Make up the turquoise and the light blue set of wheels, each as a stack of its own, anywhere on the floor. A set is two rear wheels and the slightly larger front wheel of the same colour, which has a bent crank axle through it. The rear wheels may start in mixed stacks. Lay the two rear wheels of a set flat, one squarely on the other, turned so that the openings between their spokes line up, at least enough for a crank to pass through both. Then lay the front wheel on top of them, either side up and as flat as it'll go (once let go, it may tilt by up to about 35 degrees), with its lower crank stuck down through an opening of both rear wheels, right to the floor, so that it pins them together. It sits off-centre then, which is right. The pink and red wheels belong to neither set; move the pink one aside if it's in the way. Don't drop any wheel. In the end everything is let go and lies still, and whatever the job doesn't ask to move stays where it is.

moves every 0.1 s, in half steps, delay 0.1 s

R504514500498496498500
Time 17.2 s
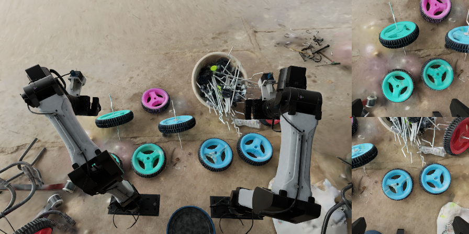C558 R573640350501588548600498501095 L414643356502588547600500496095

R508526501496494496500
R516552501492488493500
R524564504495482490500
R524558504497480488500
R522556508501474486492
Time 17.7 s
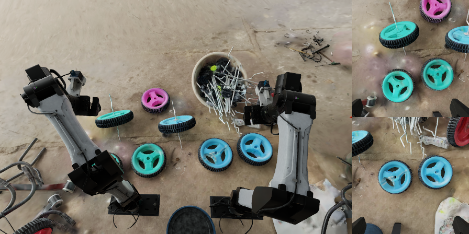C558 R575651349501592539600497505095 L414643356502588547600500496095

R523554512503472486492
R525562510501470486500
R527564512501470488500
R525566514501468488500
R525568516499468488500
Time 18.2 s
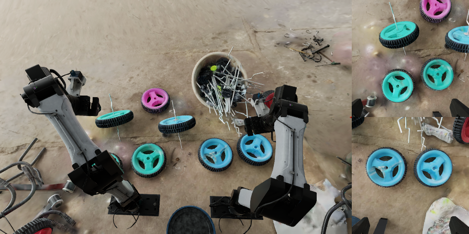C558 R580667347502594533598492519087 L414643356502588547600500496095

R525574516497468490493
R525578518495468490493
R527580516495468490500
R527580514495468490500
R531580512495468490500
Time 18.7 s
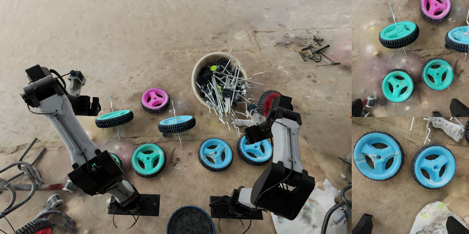C558 R584684347501596526593490535081 L414643356502588547600500496095

R531580512495468490500
R533580510495468490493
R533582510495468490493
R533582510493468491500
R532584508493468491500
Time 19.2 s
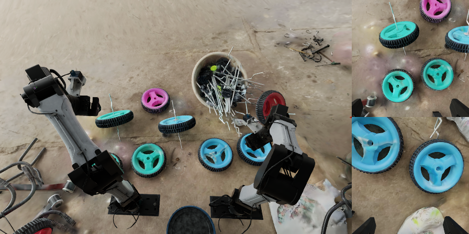C558 R589701347500598519585490551074 L414643356502588547600500496095

R532584508493468491500
R530584504493470491500
R532584506490468493493
R532584504490468493493
R532586502490468493500
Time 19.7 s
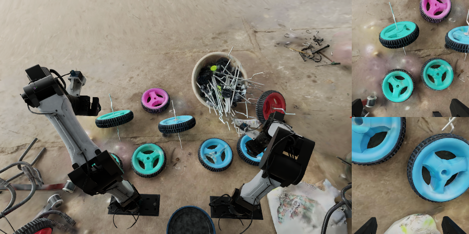C558 R594718347499599512575493565069 L414643356502588547600500496095

R532584502490468493500
R530584502490468495500
R528580500490470495500
R526554504494478496500
R525542510496480496493
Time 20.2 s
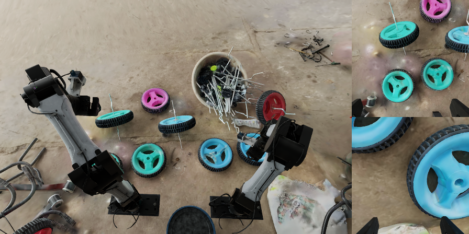C558 R599736346499600504563498577068 L414643356502588547600500496095

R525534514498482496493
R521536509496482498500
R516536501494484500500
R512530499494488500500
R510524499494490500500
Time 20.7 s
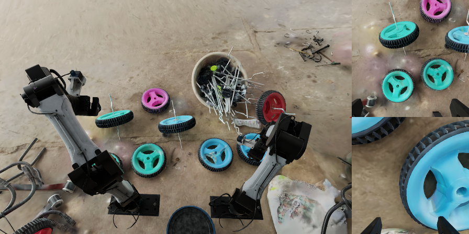C558 R602743348501600502556498583061 L414643356502588547600500496095

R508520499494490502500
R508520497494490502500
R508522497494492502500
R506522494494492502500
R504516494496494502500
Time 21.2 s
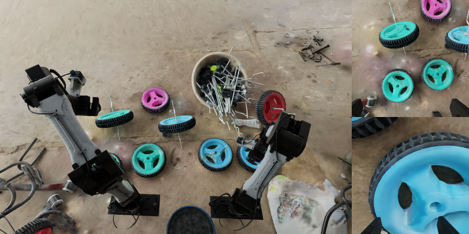C558 R603747348501600501553499585061 L414643356502588547600500496095

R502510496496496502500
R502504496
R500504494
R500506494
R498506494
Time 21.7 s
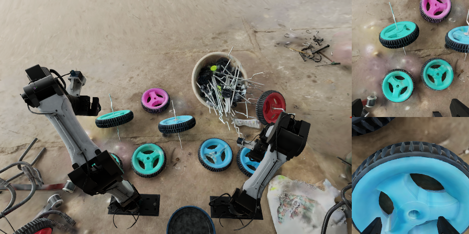C558 R604748348502600501552498586061 L414643356502588547600500496095

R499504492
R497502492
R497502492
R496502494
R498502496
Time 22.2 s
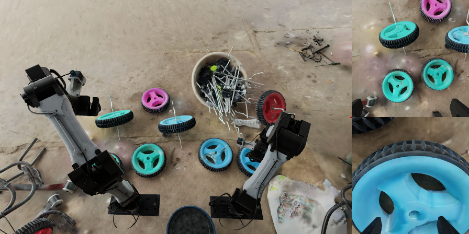C558 R604748348501600499551500586061 L414643356502588547600500496095

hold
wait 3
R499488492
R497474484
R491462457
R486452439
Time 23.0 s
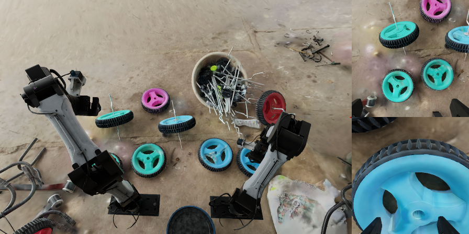C558 R604748345500600498551502586061 L414643356502588547600500496095

R488446435
R495460464504500496500
R498488474504500496500
R496508478
R494516476
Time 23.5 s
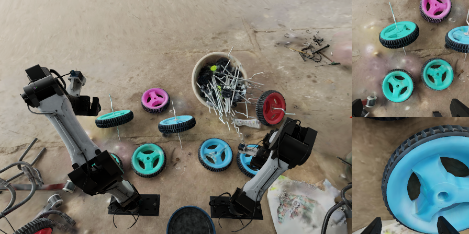C558 R601743335499600497552503585061 L414643356502588547600500496095

R499516482506500496500
R503514490508498495500
R503512492506498494500
R501512492504498496500
R500512494
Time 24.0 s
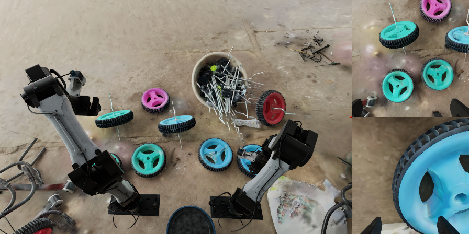C558 R601746331500600498552502585061 L414643356502588547600500496095

R499514490
R497514488
R497510490
R498506496
hold
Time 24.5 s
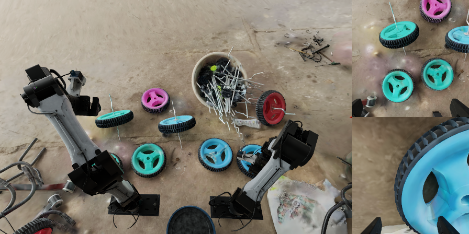C558 R601748329500600498552501585061 L414643356502588547600500496095

R498504498
R498502498
R496502496
R496502496
hold
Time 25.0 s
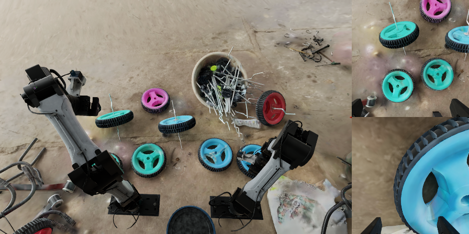C558 R600748329501600499552501586061 L414643356502588547600500496095

hold
R502498504
hold
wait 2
R508508507504498496500
R513516511506496494500
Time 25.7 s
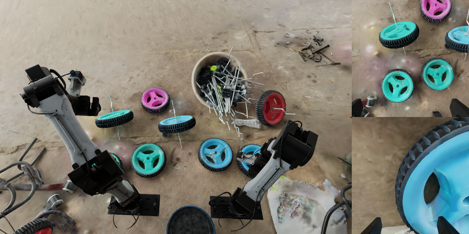C558 R600748329501600499552500586061 L414643356502588547600500496095

R513540511506494494500
R512560505504494496500
R506568500
R506564502502498498500
R508550507502500498500
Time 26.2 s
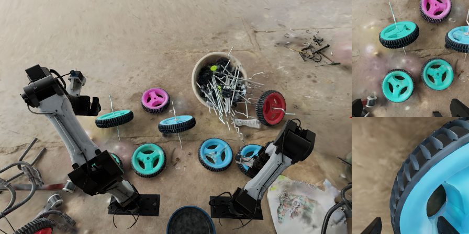C558 R601758328501600500549500587061 L414643356502588547600500496095

R507542509
R509528511502500498500
R508520507
R506512506
R504506504
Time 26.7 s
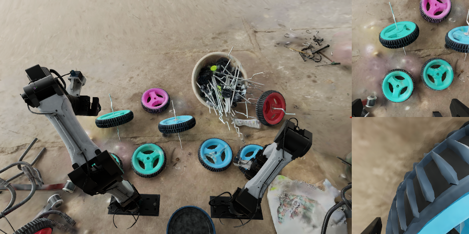C558 R600764328501600499549500587061 L414643356502588547600500496095

R504504504
R504504502
R502504502
R502504502
R502504502500500502460
R502502502500500502460
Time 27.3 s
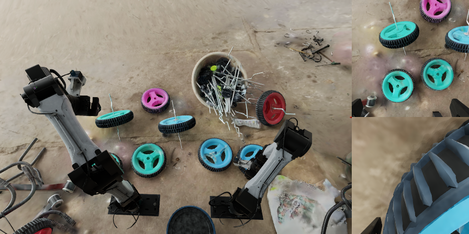C558 R601765328501600500549500587052 L414643356502588547600500496095

R502500502500500500460
R502500502500500500460
R502500502500500500460
R502500502500500500460
R502490502
R502478502
R502450502
R502422502
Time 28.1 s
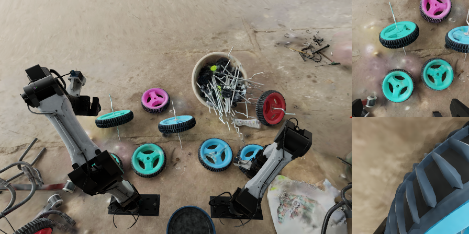C558 R600765328501600499549501587042 L414643356502588547600500496095

R498390506
R493374508
R463372509502506500490
R433378505500510502490
R407406506498512504490
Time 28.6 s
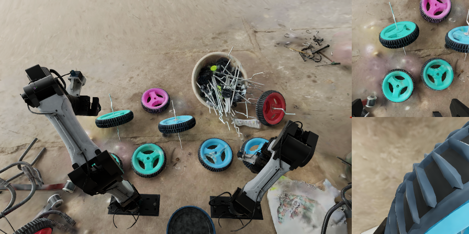C558 R600745331503600501549498587042 L414643356502588547600500496095

R402432503496516506490
R406450501496520506490
R438466500498520504490
R439470506502522500490
R433474515504522500490
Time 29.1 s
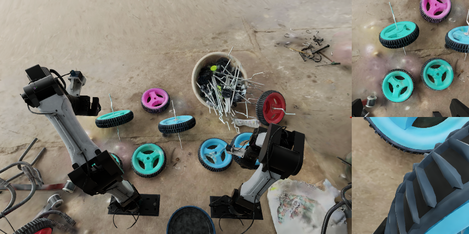C558 R584734332500600497552502586042 L414643356502588547600500496095

R418474520506520498490
R439476518506516498490
R441480518508520499490
R434484520508524501490
R418486524508522499490
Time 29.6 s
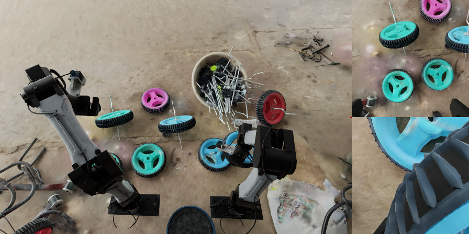C558 R571733335501600496557503582042 L414643356502588547600500496095

R436486522508518499490
R440490524508520501490
R438496530508522501490
R427500535508522501490
R438500532508518499490
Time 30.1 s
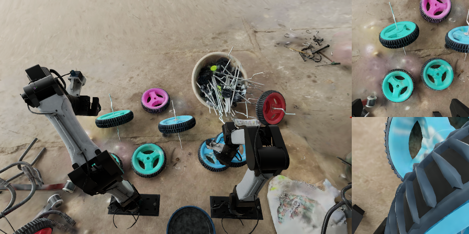C558 R557733336501600496561503579042 L414643356502588547600500496095

R450504531510518501490
R460506529510518501490
R462510531510516501490
R462508531510512501490
R468504532512510501490
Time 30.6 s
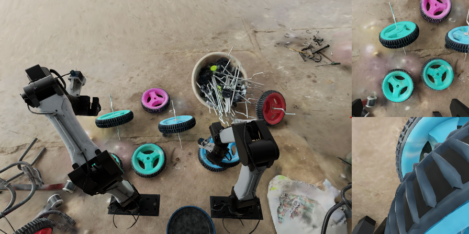C558 R548736338502600494566503575042 L414643356502588547600500496095

R472500530512510501490
R476500528512510501490
R476498526510508501490
R476500524510506501490
R476498526510506501490
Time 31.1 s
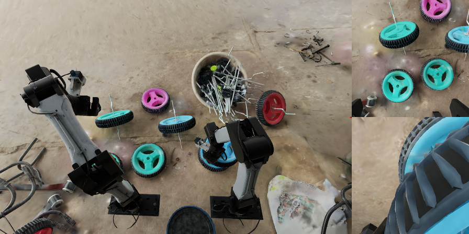C558 R544738339502600495568503573042 L414643356502588547600500496095

R482496525510506501490
R486494523510506503490
R491492521510504503490
R491492519508504501490
R493492518508502501490
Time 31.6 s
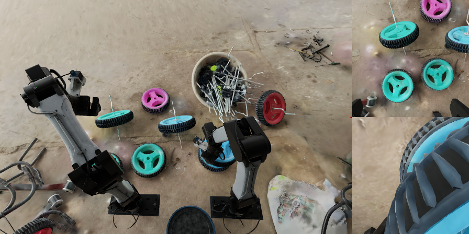C558 R542739340501600495569502572042 L414643356502588547600500496095

R493492518508502501490
R493492516508502501490
R495492514506500500490
R497492512
R499494510
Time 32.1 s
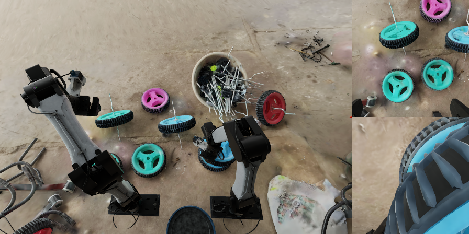C558 R541739341501600497570501571042 L414643356502588547600500496095

R500494506
R500496502
R502496502
R502496502
R502496502
hold
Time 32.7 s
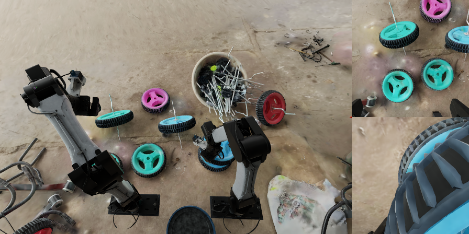C558 R541739342501600498570501571042 L414643356502588547600500496095

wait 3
R500506498
R500512498
R498528498
R498542496
R499546492
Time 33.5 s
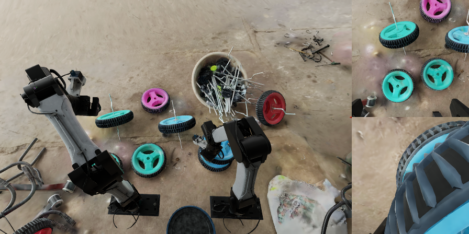C558 R541739344501600501570499571042 L414643356502588547600500496095

R501550484
R501544484
R501542484
R501540482
R503540480
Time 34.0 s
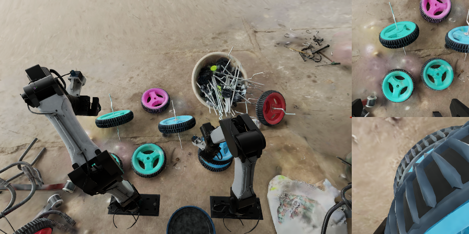C558 R540744344500600502570499572042 L414643356502588547600500496095

R503540480
R504540478
R504534478494502498490
R504526478
R506522478494502498490
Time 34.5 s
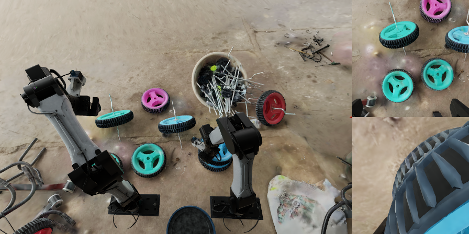C558 R540747345500600502570498572042 L414643356502588547600500496095

R506522478494500498490
R508522476492500497490
R508522474492500497490
R506518476492500497490
R503510484
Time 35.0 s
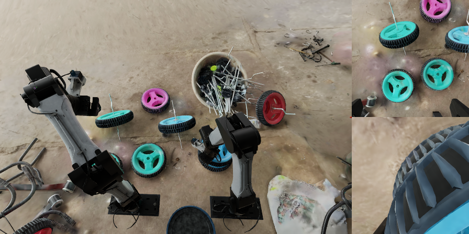C558 R540749343501600501570499572042 L414643356502588547600500496095

R500504496
hold
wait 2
R500500500500500500517
R500500500500500500517
R500500500500500500515
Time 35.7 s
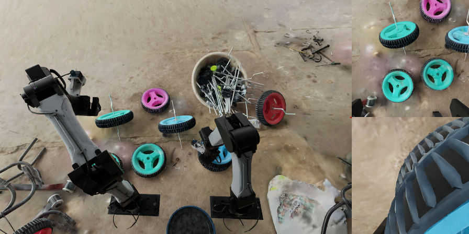C558 R540750342502600500570499572050 L414643356502588547600500496095

hold
R496500496
R496500496
R498490496
R498482498
R498450498
R496420500
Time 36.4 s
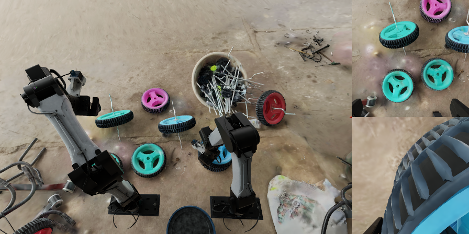C558 R541750342503600500570498572057 L414643356502588547600500496095

R487388517504504504500
R478376527506510504500
R467376540508514505500
R461376543508518505500
R458384551508522507500
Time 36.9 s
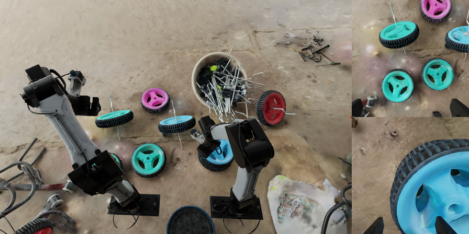C558 R537729350500600508573495569057 L414643356502588547600500496095

R456388557510526507500
R458412557508526507500
R458430557508524505500
R460446557508522505500
R476472534502516502500
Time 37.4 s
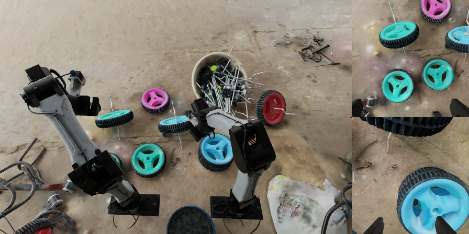C558 R526711364496599517581493558057 L414643356502588547600500496095

R475486538502516502494
R471488548504516502494
R457484571510518503500
R466484556510514503500
R468490556510514503500
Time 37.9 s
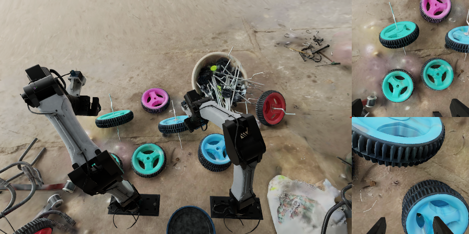C558 R519708374496598520586493550052 L414643356502588547600500496095

R466496560510514505500
R457498577512516505500
R466496558510512505500
R466498560510514505500
R463502566512514505500
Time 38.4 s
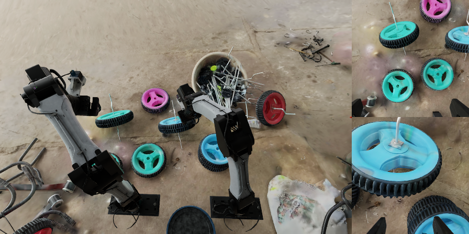C558 R512708385495597525590494543052 L414643356502588547600500496095

R454506583514516507500
R466506558512512505500
R466514556512514507494
R466520562514516507494
R457524577515516509500
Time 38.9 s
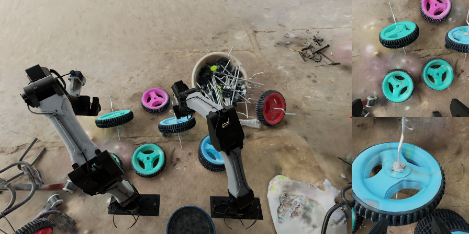C558 R506711395494595529593495536048 L414643356502588547600500496095

R466520564514512507500
R472520552514510507500
R477514547514510505500
R477514548516510505500
R477514545514508505500
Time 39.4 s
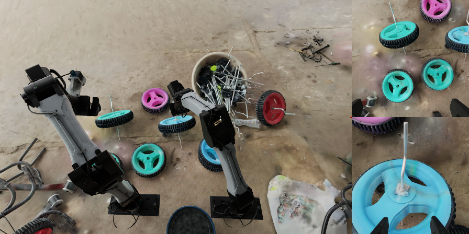C558 R500718403493594534595496530046 L414643356502588547600500496095

R481512539512508505500
R484506535512506505500
R486502535512506505500
R486502533512504505500
R486504533512504505500
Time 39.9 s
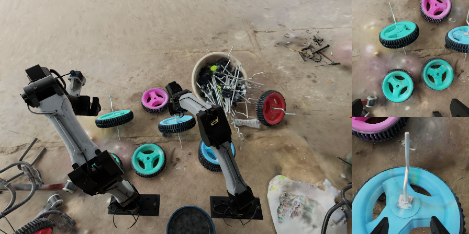C558 R498722407493593536596497526046 L414643356502588547600500496095

R486506531512504503500
R488502527510504503500
R488496525510502503500
R491492521510502503500
R492490522508502503500
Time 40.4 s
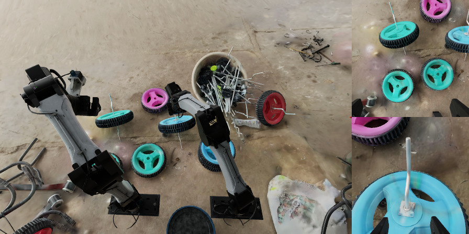C558 R497724408493593537597498525046 L414643356502588547600500496095

R493492520508502501500
R493492520508502501500
R495496514506500500500
R497500508
R500500506
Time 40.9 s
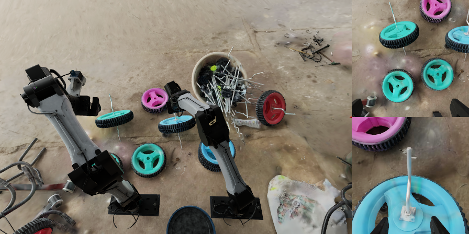C558 R496722410492591540597498524046 L414643356502588547600500496095

hold
hold
hold
hold
R500508506
R497516512
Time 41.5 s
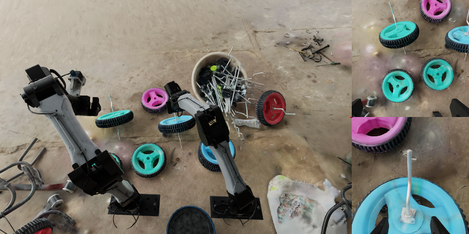C558 R496723411492591541597498524046 L414643356502588547600500496095

R494538522
R494558528
R496568528
R498566526
R499550520
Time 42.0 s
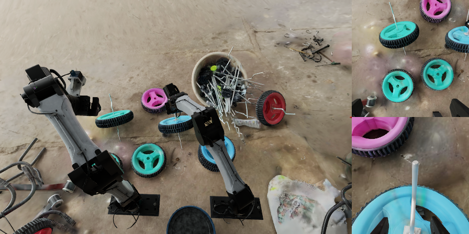C558 R494732415492591541597498524046 L414643356502588547600500496095

R498534522502500500500
R501520518
R501512514
R505506508
R508502505
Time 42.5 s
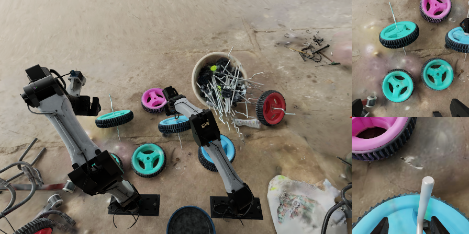C558 R492739418492591541597498524046 L414643356502588547600500496095

R508500505
R508500505
R508500503500500498460
R510504499498500498460
R508504499498500498474
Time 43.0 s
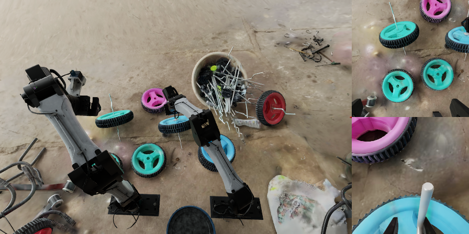C558 R492739419492590542597497524017 L414643356502588547600500496095

R504504496498498500493
R502504496498498500494
R502504496498498500494
R502492494
R505480492
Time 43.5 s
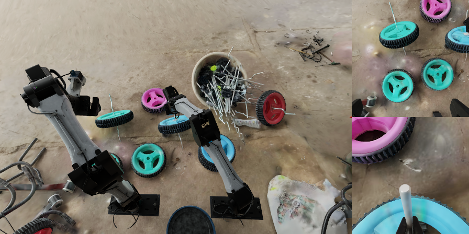C558 R493739419492590542597497524007 L414643356502588547600500496095

R505450490
R507418488500498502494
R513380479504492506494
R516340473509488511494
R505340490515490513494
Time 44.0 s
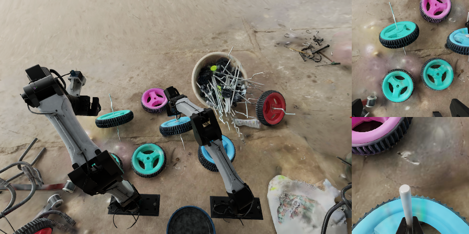C558 R496738414493593537596496526007 L414643356502588547600500496095

R483348521523492518494
R478334523531488522494
R488324501530482524494
R490342495527486520494
R483356517527490520494
